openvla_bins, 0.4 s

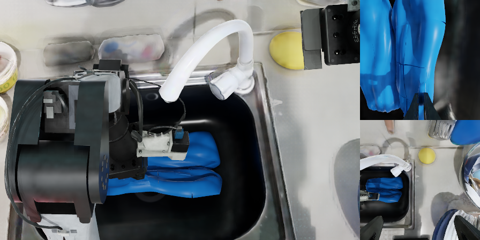R 208 -99 622, -3 -3 100, 100 -8 3, 92. L -77 100 914, 24 60 77, 7 78 -62, 8. Camera 971, 0 -45 -89

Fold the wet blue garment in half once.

128 128 128 128 128 128 255 128 129 128 128 128 128 0
